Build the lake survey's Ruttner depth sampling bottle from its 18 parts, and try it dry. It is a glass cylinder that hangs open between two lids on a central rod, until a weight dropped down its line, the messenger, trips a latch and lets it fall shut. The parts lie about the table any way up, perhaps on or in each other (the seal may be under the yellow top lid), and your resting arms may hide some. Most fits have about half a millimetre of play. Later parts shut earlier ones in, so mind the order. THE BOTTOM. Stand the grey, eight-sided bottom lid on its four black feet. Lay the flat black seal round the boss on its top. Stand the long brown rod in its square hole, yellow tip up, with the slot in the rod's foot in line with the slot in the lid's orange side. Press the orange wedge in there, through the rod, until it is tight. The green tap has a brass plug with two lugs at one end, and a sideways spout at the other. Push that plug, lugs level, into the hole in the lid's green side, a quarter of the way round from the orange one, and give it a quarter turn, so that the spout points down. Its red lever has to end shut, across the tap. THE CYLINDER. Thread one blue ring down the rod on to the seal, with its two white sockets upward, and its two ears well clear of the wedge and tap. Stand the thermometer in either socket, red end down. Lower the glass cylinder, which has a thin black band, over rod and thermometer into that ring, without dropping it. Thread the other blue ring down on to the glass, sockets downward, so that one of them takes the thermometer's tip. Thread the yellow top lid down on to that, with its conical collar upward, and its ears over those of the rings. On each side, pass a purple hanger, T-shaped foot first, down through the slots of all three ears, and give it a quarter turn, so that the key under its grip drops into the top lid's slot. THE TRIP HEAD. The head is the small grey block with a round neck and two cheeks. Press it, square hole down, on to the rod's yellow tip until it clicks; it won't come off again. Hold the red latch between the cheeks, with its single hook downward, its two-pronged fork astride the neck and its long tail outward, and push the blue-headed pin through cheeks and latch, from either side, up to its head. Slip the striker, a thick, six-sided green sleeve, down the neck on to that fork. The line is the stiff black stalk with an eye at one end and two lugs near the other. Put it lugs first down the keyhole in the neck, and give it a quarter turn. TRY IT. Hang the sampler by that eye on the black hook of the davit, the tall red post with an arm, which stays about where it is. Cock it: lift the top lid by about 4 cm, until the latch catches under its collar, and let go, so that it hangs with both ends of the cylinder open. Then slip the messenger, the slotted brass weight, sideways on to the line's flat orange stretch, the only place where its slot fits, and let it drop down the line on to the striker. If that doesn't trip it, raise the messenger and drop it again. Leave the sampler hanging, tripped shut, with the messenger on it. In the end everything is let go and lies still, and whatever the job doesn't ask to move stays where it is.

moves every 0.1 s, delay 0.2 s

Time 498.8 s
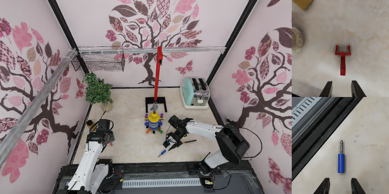C550 R533710309452580464440500580030 L432701318484593532593503538027

L504500499500502498500
L502500499
hold
hold
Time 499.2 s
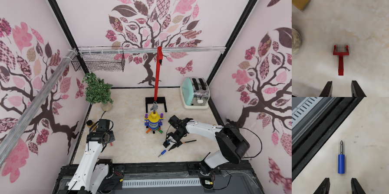C550 R533710309452580464440500580030 L433701319487594533593501536027

hold
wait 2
L499505505502500500500
L498509511504501500500
L496516513504501500500
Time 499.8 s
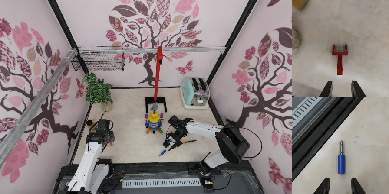C550 R533710309452580464440500580030 L434701319487594533593500536027

L496519515504501500500
L496520513502500500500
L498519511
L498515508501500500500
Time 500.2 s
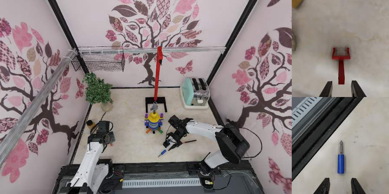C550 R533710309451580464440500580030 L432707320487593533593500536027

L499512505501500500500
L499506505
L499502505
L499499505
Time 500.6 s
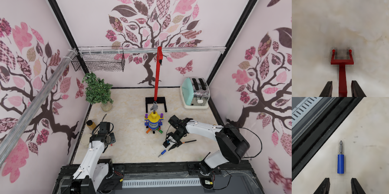C550 R533710309451580464440500580030 L432713320487594532593501536027

L499499504
L500500503
L500500503
L500500503
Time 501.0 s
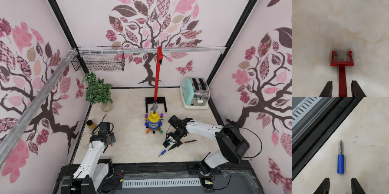C550 R533710309451580464440500580030 L432713321487594533593500536027

hold
hold
hold
L500499500500500500473
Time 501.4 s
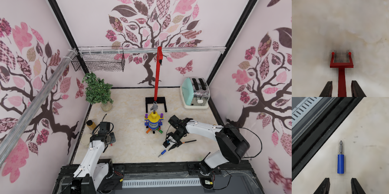C550 R533710309451580464440500580030 L432713321487594533593500536027

L500499500500500500473
L500499500500500500490
L500499500500500500491
L500499500500500500491
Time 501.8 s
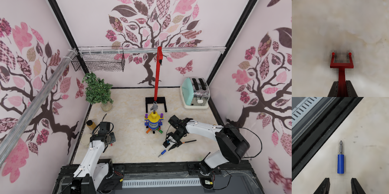C550 R533710309451580464440500580030 L432713322487594533593500536010

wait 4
R495505502501501501500
R489510504503501502500
R487518501502501502500
R487522496
R490522493
R491520493500500501500
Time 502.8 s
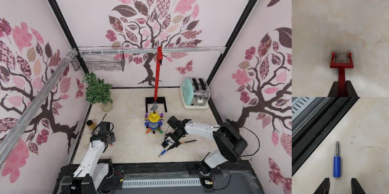C550 R531714310451580465441499581030 L432713322487594533593500536010

R493515494500500500500
R495513495499500500500
R497507496
R499504497
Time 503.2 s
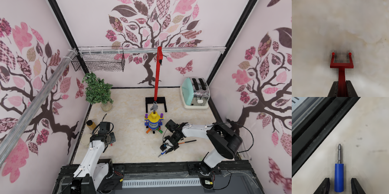C550 R529720307451580464441500581030 L432713321487594533593500536010

R499501498
R499501498
R499501497
R499501497
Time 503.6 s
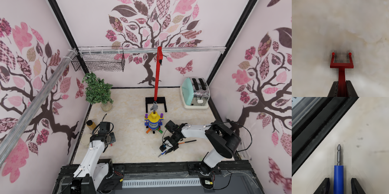C550 R529721307451579464441500581030 L432713321487594533593500536010

R500501497
hold
hold
hold
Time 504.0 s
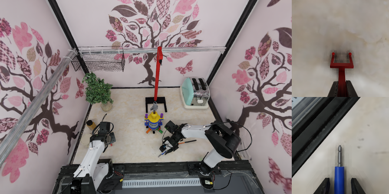C550 R529721306451579464441500581030 L432713321487594533593500536010

R499499499
R499499498
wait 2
R500499501501500500469
R500498501501500500469
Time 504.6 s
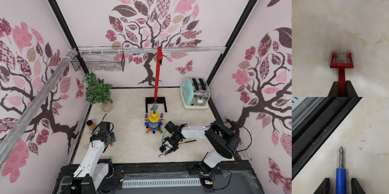C550 R528721305451579463441501580030 L432713321487594533593500536010

R500498501501500500487
R500499501501500500487
R500499501501500500487
hold
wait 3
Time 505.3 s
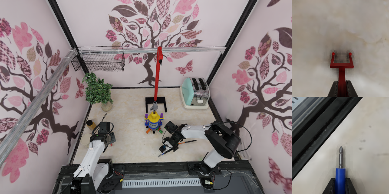C550 R528721305451579463441501581013 L432713321487594533593500536010

hold
hold
R504494498498501497490
R507488496496502495490
R509480501496513487490
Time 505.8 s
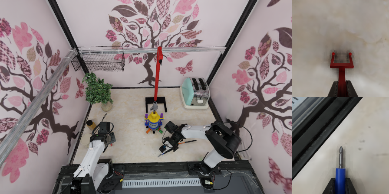C550 R528721305451579463441501581013 L432713321487594533593500536010

R509476507496524480490
R504459516500533481490
R501446521503539483490
R501438526505543487490
